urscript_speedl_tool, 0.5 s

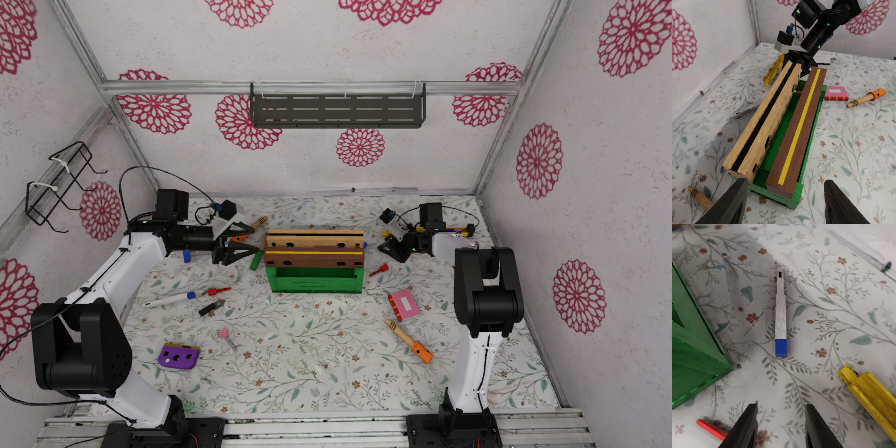R 139 812 596, -61 65 45, 59 -1 81, 35. L -209 645 487, 87 42 27, 29 1 -96, 57. Camera 881, -1 77 64, 100 1 0

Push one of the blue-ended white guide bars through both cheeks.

speedl(in_tool([-0.001, 0.000, 0.001, 0.00, 0.00, 0.00]), a=5) # right
rq_move(162) # right
speedl(in_tool([0.000, 0.000, 0.000, 0.00, 0.00, 0.00]), a=5) # left
rq_move(95) # left
